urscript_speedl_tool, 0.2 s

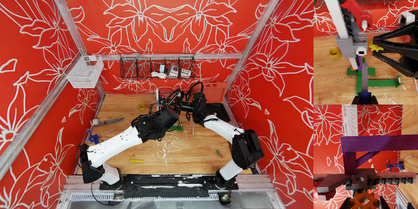R 56 577 504, -96 3 27, 3 100 -1, 32. L 19 565 415, 8 51 86, 99 3 -11, 15. Camera 881, -1 76 65, 100 1 0

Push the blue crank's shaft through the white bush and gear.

speedl(in_tool([0.007, -0.007, -0.007, -0.04, 0.00, 0.03]), a=5) # right
rq_move(255) # right
speedl(in_tool([0.000, 0.000, 0.000, 0.00, 0.00, 0.00]), a=5) # left
rq_move(255) # left
